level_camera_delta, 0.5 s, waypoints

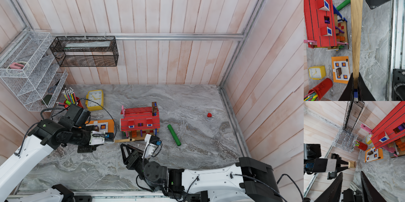R -101 628 279, -66 7 74, 37 89 25, 38. L -219 661 316, 38 89 25, 1 26 -96, 9. Camera 877, 0 77 64, 100 0 0

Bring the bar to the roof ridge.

R502497501500501501499 L500500500500500500491
